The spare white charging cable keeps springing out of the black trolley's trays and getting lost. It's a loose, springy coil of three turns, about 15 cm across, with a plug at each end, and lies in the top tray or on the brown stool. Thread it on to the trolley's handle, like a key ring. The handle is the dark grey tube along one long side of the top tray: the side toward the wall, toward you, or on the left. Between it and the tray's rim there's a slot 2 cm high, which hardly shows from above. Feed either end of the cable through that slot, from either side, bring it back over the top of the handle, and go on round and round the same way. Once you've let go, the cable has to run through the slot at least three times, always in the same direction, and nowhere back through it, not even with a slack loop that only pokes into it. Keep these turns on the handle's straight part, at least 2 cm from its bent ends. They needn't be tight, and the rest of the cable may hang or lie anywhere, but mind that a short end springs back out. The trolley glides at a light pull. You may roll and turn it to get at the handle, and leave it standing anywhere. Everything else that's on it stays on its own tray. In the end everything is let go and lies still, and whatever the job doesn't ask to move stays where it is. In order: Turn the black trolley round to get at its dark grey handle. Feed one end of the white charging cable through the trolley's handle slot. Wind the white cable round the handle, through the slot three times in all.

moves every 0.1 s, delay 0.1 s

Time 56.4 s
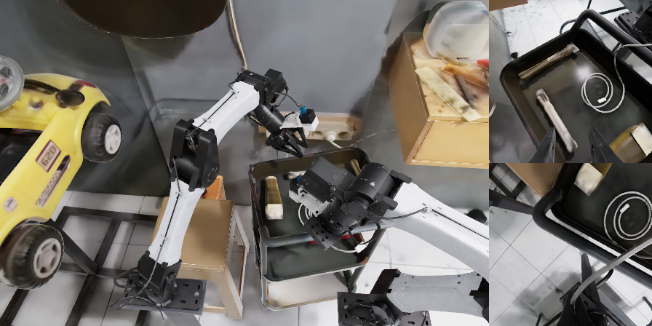C552 R530677335478596515573506568002 L530683400567565464453499412035

R499511483510479489498 L504493491494504493500
R498513484510479489498 L505493492494503493500
R498516486510478489498 L505495494495502494500
R497517488511478490498 L505498496496501495500
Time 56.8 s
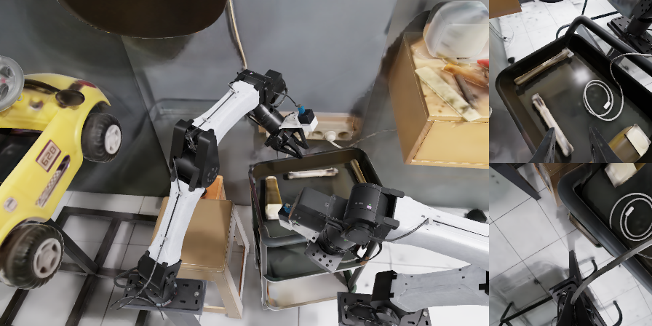C552 R530680326484597516553494585002 L530681398568562461451499413035

R496521490510478491498 L504501498497500497500
R494524491510478491498 L502503499497500498500
R492524494509479493498 L501505500
R490522496509481495498 L501504501
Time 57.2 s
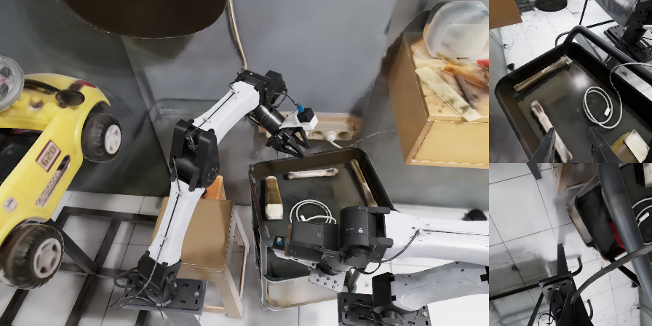C552 R530688320491598518528485595002 L531681397570558459450498413035

R490519499508484497498 L500504502
R490513502507489499498 L500502502
R489511502506491499498
R489510502505492499498
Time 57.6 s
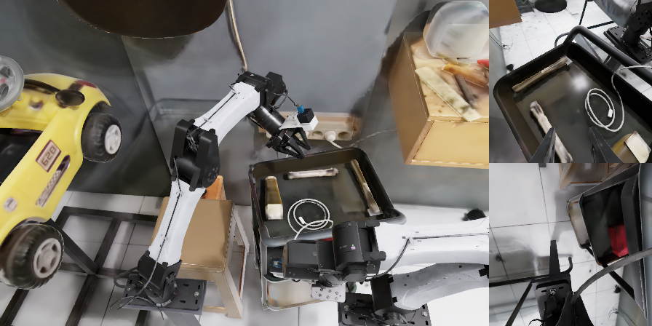C552 R530692318491598520514481597002 L531681397570558458450498413035

R491511501505492498498
R492511501505492498498
R492510501505492499498
R492511501505492499498
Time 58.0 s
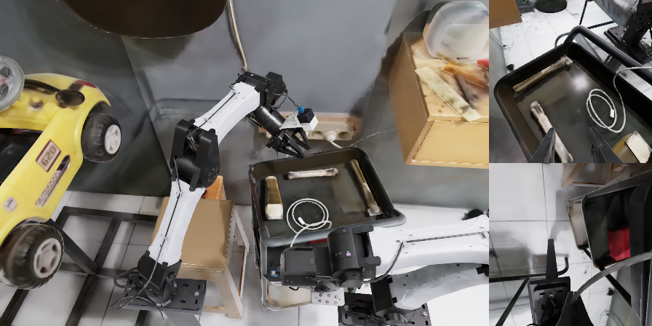C552 R529695317492598521506480598002 L531681397570558458450498413035

R492510501505493499498
R492507502504495499498
R493505503504498500498
R493503504504499501498
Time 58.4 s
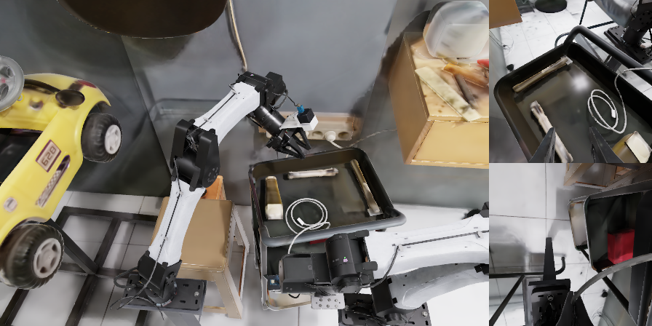C552 R529697316493597521500479598002 L531681397570558458450498413035

R494503504504499501498
R494503505504500501498
R495503505504500501498
R495502504
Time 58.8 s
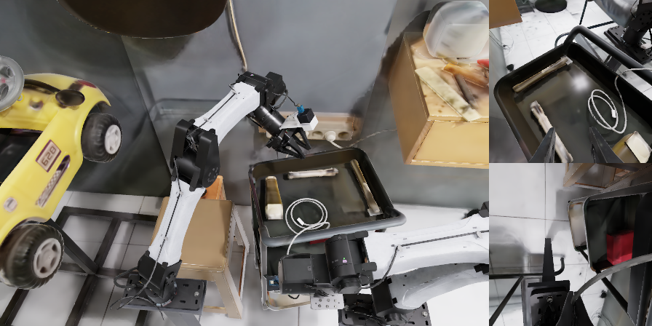C552 R528697316492597523500477597002 L531681397570558458450498413035

R497501502
R498500501
hold
hold
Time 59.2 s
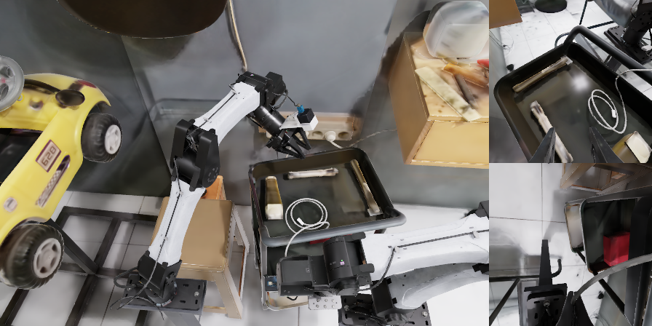C552 R527697317491596525499475597002 L531681397570558458450498413035

hold
hold
R505513503498494500498 L503506490502505502500
R510526506496487500498 L506511480504509504500
R511524512495483500498 L508516471505513505500
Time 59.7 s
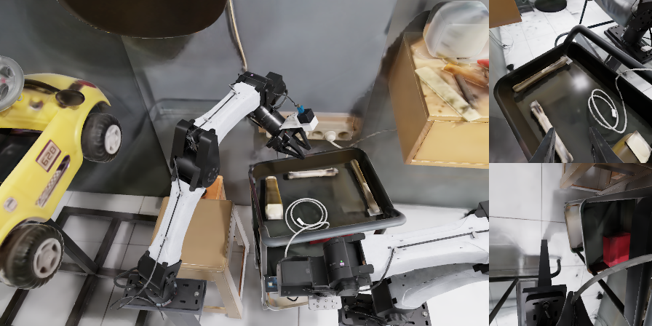C552 R530702318493597524496475597002 L532682396569559458448499414035

R504512516495480503498 L509519465505515506500
R494499518496480504498 L507519465505515506500
R493495518497480504498 L505518468505515506500
R495494518497479502498 L504518469506515506500
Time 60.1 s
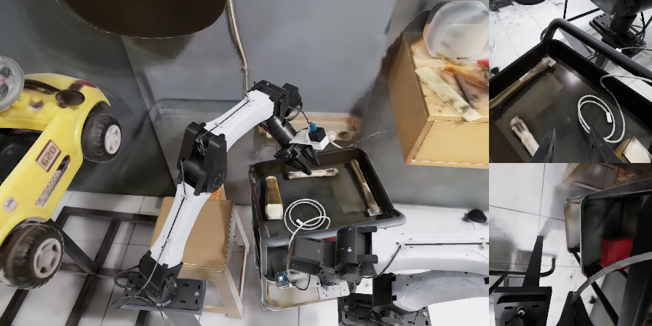C552 R532705325490597521485478596002 L536688385558565451436499423035

R496492519498479502498 L504517469506515506500
R496492518498478503498 L504519470505514506500
R495492516498478504498 L503517474504513506500
R494492514498479504498 L501515479504511505500
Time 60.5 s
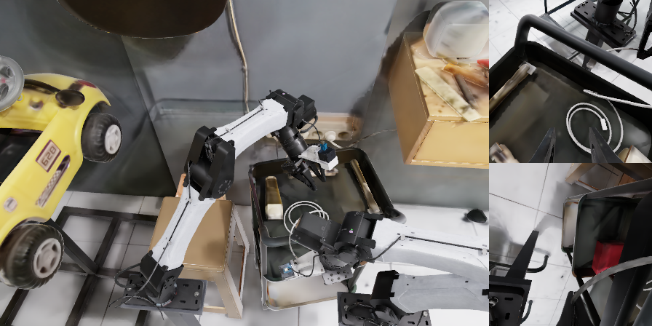C552 R535705332490598518471480594002 L539692376548570447425500434035

R491492508499483505498 L498511487502507504500
R491492506499485505498 L498507490502506503500
R491492506499487505498 L498506490502505503500
R493493508499489505498 L498506489502505503500
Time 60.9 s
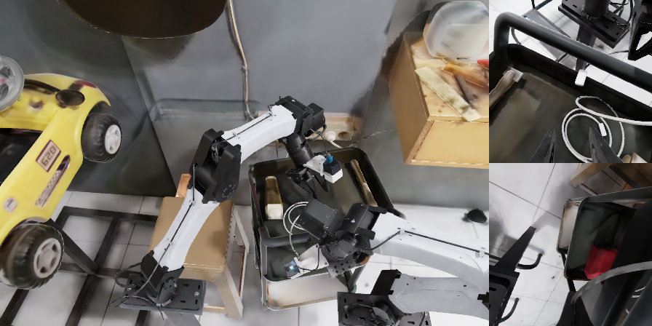C552 R535705335488598515460481590002 L539695373543572446421500438035

R492493507499490505498 L499507488501506503500
R492492507499491505498 L500506488501506503500
R492492507499491505498 L500505490501505502500
R493492508499491505498 L500504490501505502500
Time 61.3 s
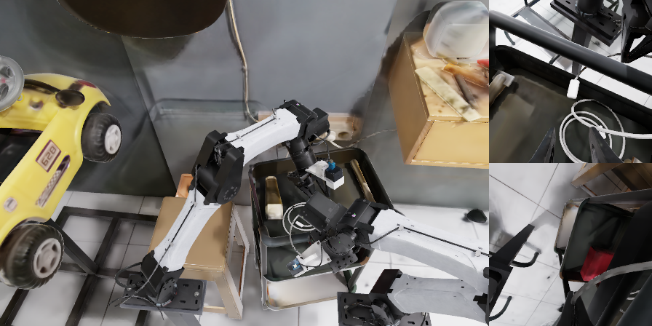C552 R536705337487598514454482587002 L540697369538574445418499442035

R492492505499493505498 L499501493501504501500
R491491503499495505498 L499500495501503501500
R490491501499496505498 L498500497
R491491501499497505498 L498500498
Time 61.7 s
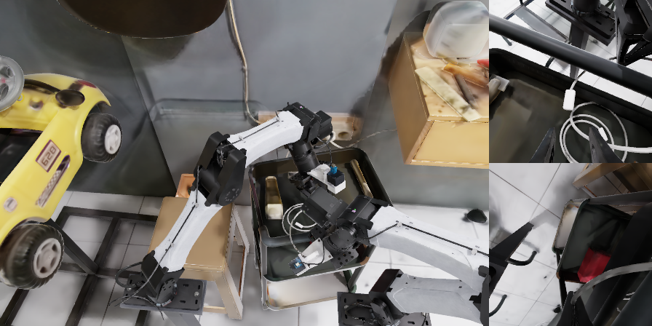C552 R536705338486598513450482585002 L540698368537575445417499444035

R492492501499498505498 L498500498
R492492501499498505498 L498499498
R493493501499499504498 L498499498
R496496500 L499499498
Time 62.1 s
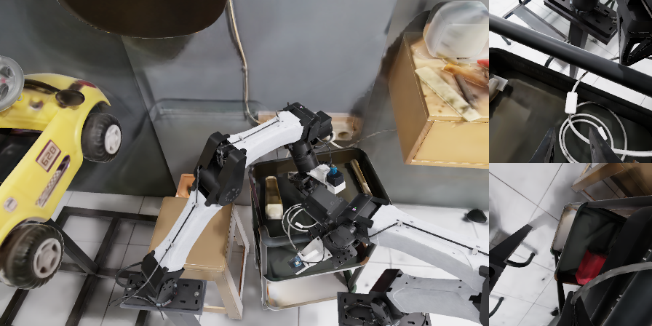C552 R535704339483598512450480584002 L540698368536575444417499445035

R498499499
hold
hold
hold
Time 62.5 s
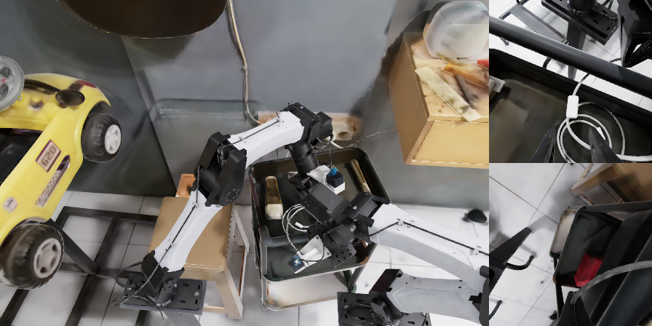C552 R534703339481598512450480584002 L540698367535575444416498445035

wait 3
L503507494
L505513489
L506516487
L508512489501500499500
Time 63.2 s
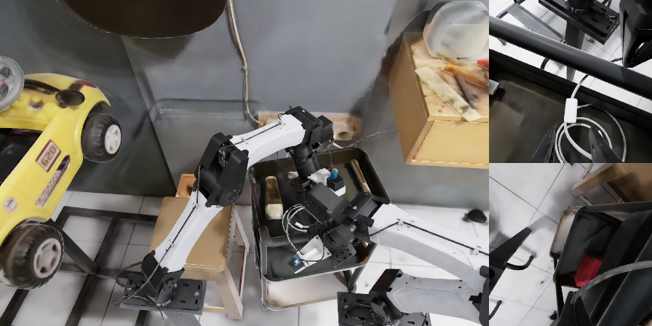C552 R534703339481598512450480584002 L540703364532575442416495447035

L510505494502499497500
L509502497502498497500
L507502497502498498500
L506501496502498498500
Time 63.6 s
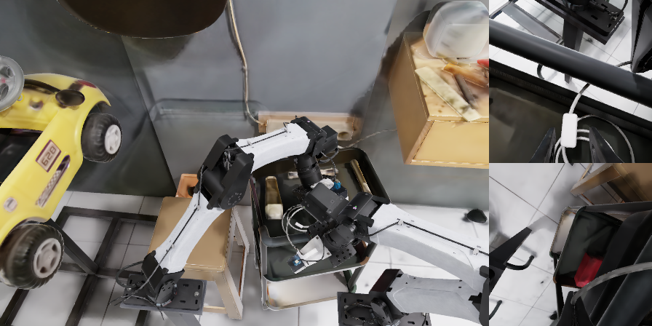C552 R534703339481598512450480584002 L542706362532575442415496447035

L506500496501498498500
L505500496501498498500
L506499497502498497500
L504497498501498497500
